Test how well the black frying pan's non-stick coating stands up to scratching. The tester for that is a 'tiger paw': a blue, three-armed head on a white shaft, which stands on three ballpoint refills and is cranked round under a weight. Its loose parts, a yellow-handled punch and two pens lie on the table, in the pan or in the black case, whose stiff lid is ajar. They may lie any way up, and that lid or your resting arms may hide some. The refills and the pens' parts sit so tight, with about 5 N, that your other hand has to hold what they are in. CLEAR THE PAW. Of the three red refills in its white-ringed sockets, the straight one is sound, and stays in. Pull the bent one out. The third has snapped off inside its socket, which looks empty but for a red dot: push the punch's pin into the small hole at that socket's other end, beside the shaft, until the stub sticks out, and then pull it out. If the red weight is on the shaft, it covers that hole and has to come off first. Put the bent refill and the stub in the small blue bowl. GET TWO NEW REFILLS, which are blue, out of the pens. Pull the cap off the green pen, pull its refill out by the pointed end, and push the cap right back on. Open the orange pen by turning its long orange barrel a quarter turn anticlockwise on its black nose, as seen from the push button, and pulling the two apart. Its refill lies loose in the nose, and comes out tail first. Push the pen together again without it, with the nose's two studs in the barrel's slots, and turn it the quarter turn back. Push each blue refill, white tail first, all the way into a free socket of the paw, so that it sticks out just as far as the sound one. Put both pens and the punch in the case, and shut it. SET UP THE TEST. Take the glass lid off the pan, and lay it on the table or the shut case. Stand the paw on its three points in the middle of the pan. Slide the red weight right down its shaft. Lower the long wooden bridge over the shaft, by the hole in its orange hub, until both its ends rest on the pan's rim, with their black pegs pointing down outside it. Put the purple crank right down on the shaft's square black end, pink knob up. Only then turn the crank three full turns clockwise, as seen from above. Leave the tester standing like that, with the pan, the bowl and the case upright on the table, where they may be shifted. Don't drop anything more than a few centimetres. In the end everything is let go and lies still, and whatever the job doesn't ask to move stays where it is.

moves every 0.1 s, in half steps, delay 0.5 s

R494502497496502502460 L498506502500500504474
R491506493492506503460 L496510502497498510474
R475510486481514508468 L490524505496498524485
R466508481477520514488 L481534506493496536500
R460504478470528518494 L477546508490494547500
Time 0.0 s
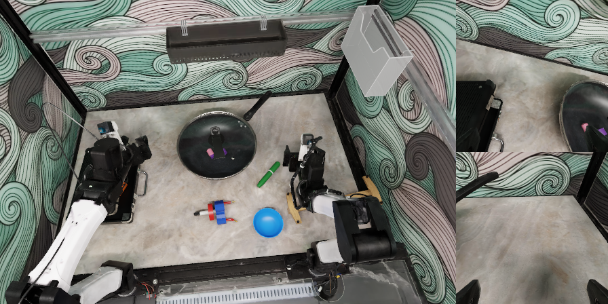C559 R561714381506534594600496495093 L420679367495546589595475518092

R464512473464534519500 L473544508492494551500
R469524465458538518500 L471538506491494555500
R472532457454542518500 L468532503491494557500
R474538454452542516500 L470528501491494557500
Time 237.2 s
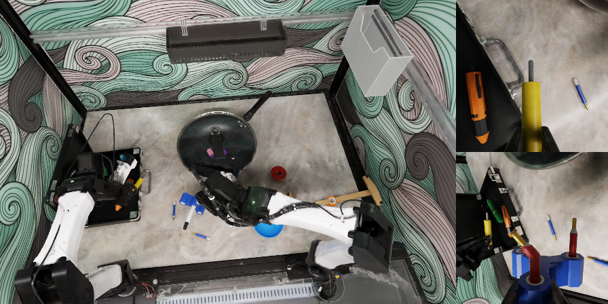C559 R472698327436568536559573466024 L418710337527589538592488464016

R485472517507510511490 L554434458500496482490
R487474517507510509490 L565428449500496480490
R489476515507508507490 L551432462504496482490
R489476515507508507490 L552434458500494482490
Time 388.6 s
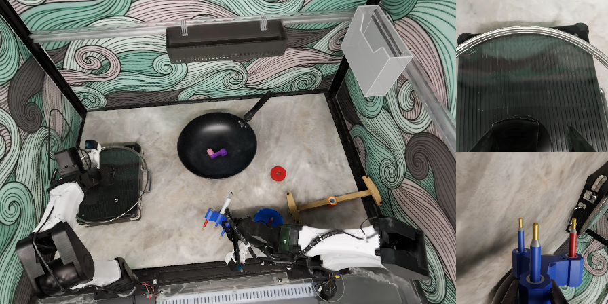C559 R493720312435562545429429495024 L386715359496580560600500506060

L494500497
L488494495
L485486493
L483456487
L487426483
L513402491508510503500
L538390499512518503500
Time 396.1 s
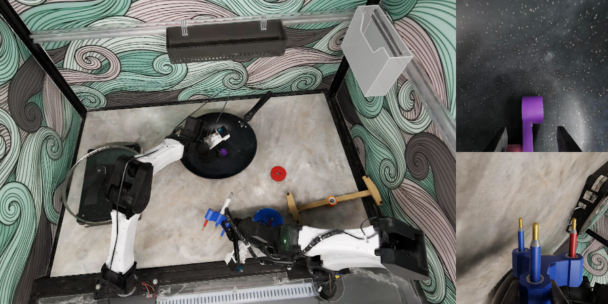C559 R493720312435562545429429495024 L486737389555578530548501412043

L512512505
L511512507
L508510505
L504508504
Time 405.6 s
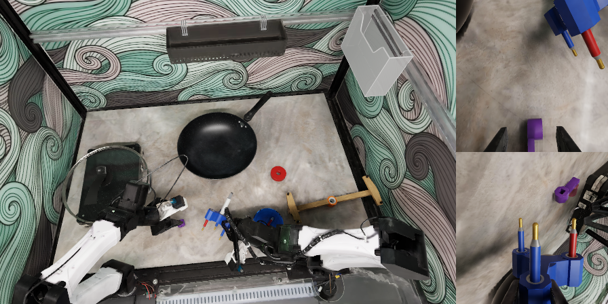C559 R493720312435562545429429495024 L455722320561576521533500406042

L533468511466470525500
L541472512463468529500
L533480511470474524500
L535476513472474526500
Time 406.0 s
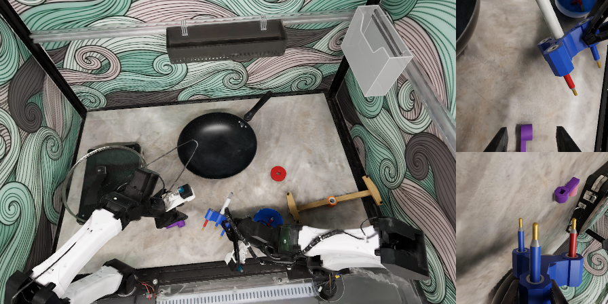C559 R493720312435562545429429495024 L463708321555582514537491408042

L533470509470472527500
L531472513474476524500
L541484512472474526500
L540500507465472531500
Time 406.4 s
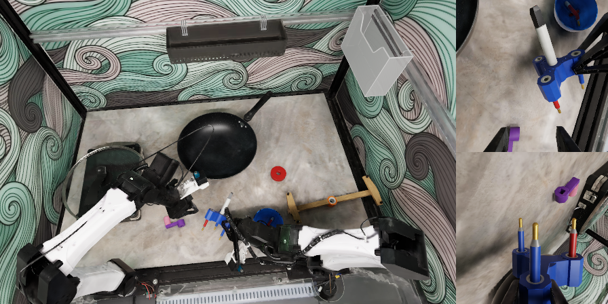C559 R493720312435562545429429495024 L472702324548588507545482412042

L545522510465474531500
L538540507469476529500
L518548500474480526500
L512536499482484523500
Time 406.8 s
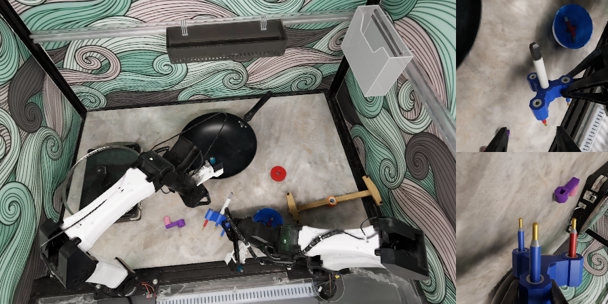C559 R493720312435562545429429495024 L480696327540592499556475421042

L512528501488488517500
L512524501491490513500
L510524503493492513500
L506522503493492511500
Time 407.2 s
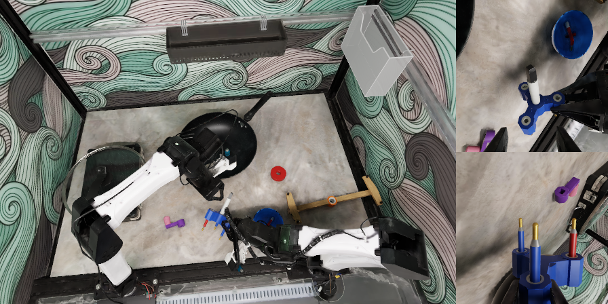C559 R493720312435562545429429495024 L487700329532594489564470430042

L504522500495494510500
L504522498497496510500
L504526496497498508500
L506532497499498508500
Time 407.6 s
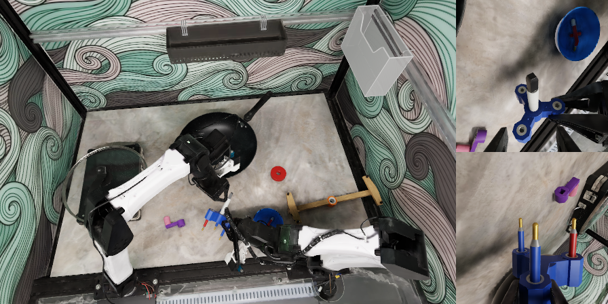C559 R493720312435562545429429495024 L490704329529595485569469434042

L502532498497498508500
L502526498497498510500
L500520500499498508500
L500520500497498508500
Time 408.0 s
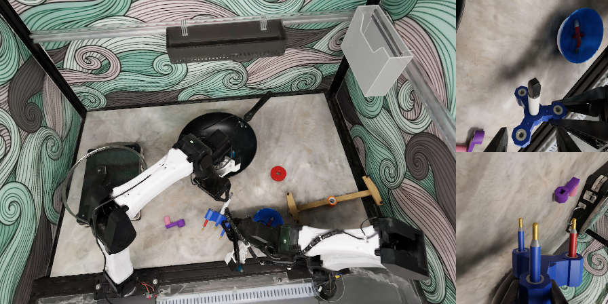C559 R493720312435562545429429495024 L490704329528595485570469435042

L500520500497498508500
L498520498497498510500
L498518498497498508500
L498510500499500506500
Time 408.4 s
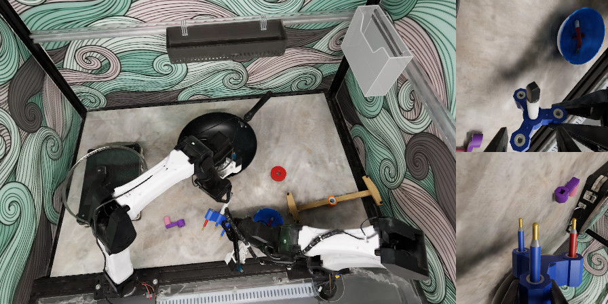C559 R493720312435562545429429495024 L491706329528595485570469435042

L496502502
L496500502
hold
hold
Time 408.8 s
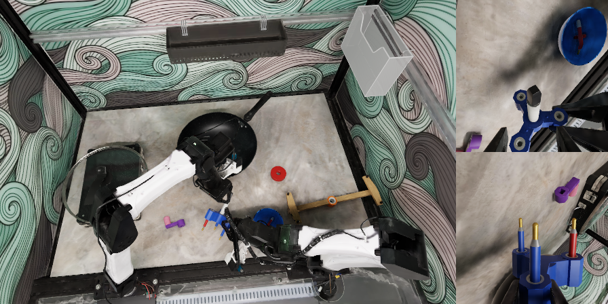C559 R493720312435562545429429495024 L491708329527595484570469436042

hold
hold
hold
hold
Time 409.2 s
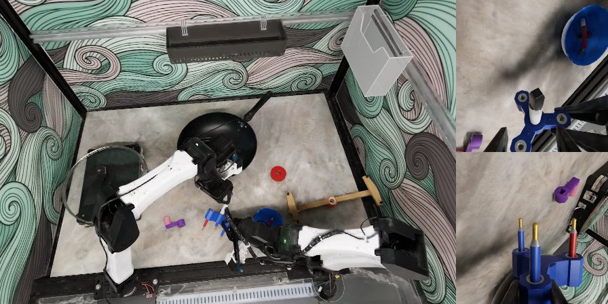C559 R493720312435562545429429495024 L491708329525595484571470436042

L502498500
L502500500
L504504496
L507508493500502500500
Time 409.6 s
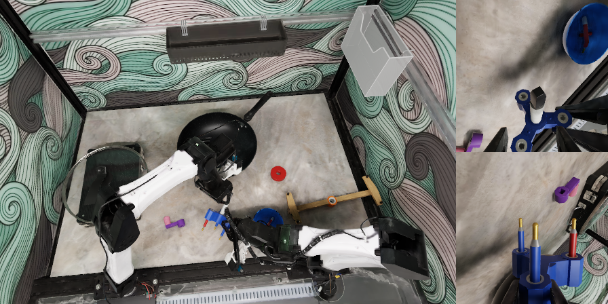C559 R493720312435562545429429495024 L491709328525596484571471436042

L509518491
L511528489
L507528493
L506530495
L506526497
L506528497502500502500
L506530495
L506526497
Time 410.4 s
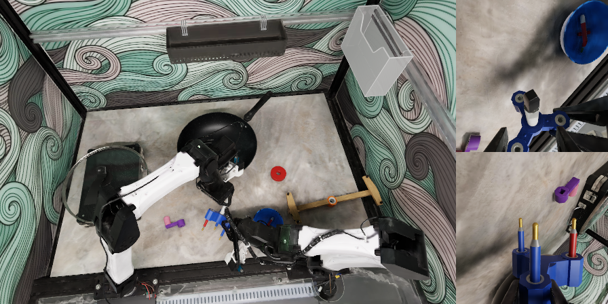C559 R493720312435562545429429495024 L492711327524596483570471435042

L504528496
L502526496
L502522496
L500518498
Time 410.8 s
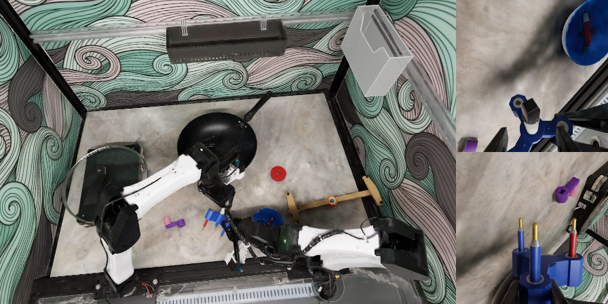C559 R493720312435562545429429495024 L493713326524596484570471435042

L500514498
L498514498
L498514498
L498514498
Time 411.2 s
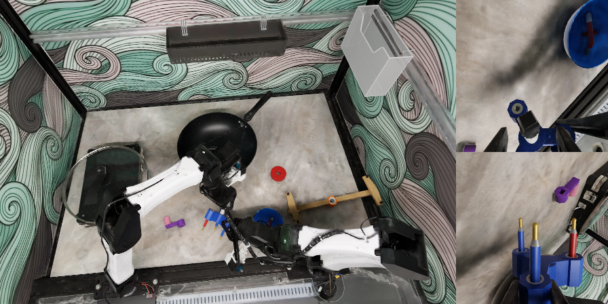C559 R493720312435562545429429495024 L493715326524596484570472435042

L498510498
L500506498
hold
hold
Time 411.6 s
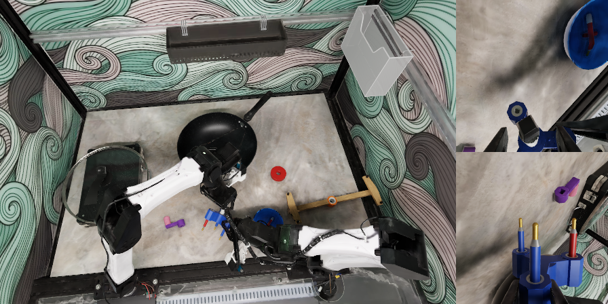C559 R493720312435562545429429495024 L493716326524596484570472435042

hold
L500498500500500500460
L500498500500500500460
L500498500500500500480
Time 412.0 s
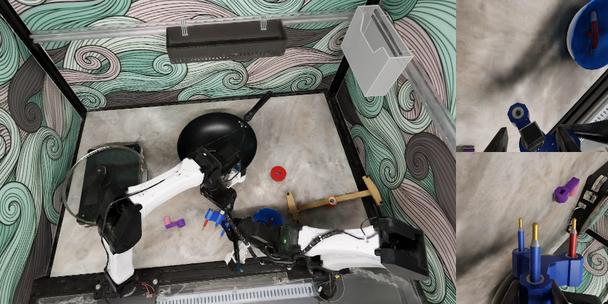C559 R493720312435562545429429495024 L493717326523596484571472435042

L500498500500500500488
L498498500500500500488
L498500500500500500488
hold
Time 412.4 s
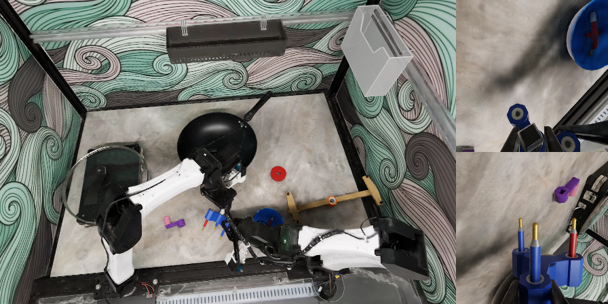C559 R493720312435562545429429495024 L493717326524596484571472435014

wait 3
R500500500500500500522
R500500500500500500522
R500502500500500500519
R502506500 L502494500
R510504495 L504494500
R515500491 L504494500
R536484481 L504494502
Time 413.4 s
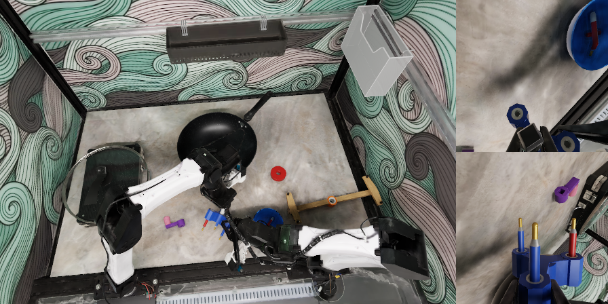C559 R492720312435561545430429495044 L493718326523596484571472435014

R555472469499502494500 L504494502
R553482472497502492500 L504494500
R559486491489510489500 L504494502
R565492510481518486500 L504494502
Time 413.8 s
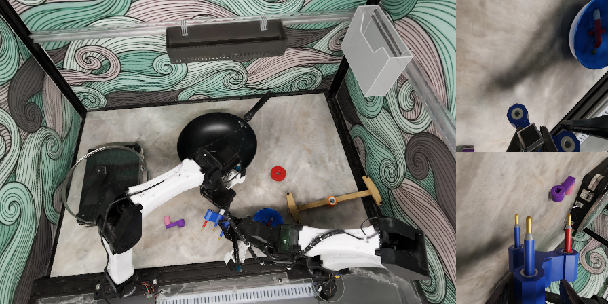C559 R492719312434560545431427495044 L493718326523596484571472435014

R572492530471524487500 L504494502
R570490544460530493500 L504494500
R564500550454530494500 L504492502
R557506541450526496500 L502490502
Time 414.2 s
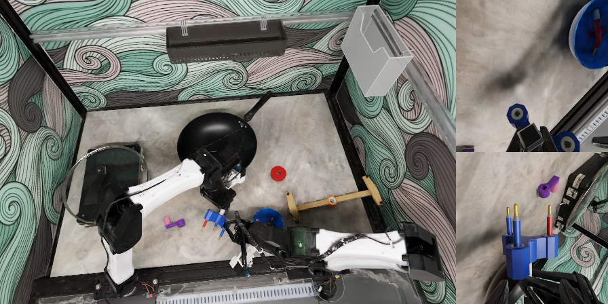C559 R498711309432557545434425495044 L493718326523596484571472435014

R545520536448522494500 L501464512506502497490
R533526533447520491500 L498440518510504495490
R522532526451516492540 L496420526517506493490
R514532519454514494540 L489410531521508492490
